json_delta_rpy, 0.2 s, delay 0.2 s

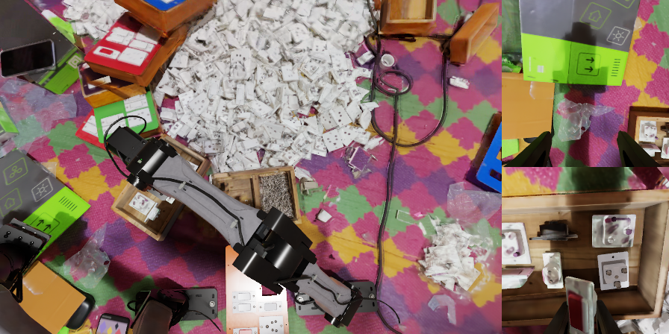R 307 203 83, 12 16 -98, 81 -58 1, 25. L 150 448 202, 21 36 -91, 86 -51 0, 65. Camera 149 7 769, 25 -1 -97, -4 -100 0

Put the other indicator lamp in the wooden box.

{"right": {"position": {"x": 0.3, "y": 0.0, "z": -5.7}, "grip": 0.00}, "left": {"grip": 0.70}}
